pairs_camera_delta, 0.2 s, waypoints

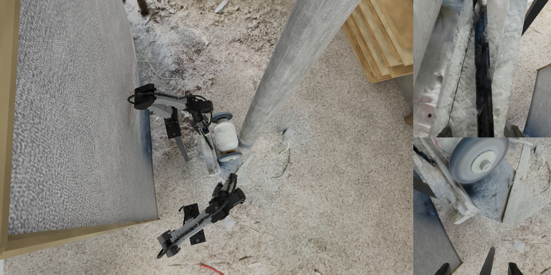R 91 237 1227, 10 -34 94, 92 39 4, 45. L -21 -35 1474, 26 73 63, -89 43 -13, 45. Camera 2701, 0 -27 -96

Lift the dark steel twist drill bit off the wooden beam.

R: position x=+1 y=+0 z=+1 rotation rx=-0.1 ry=+0.0 rz=+0.1 grip=-1 | L: position x=-1 y=-1 z=+0 rotation rx=+0.4 ry=-0.8 rz=-0.1 grip=-22
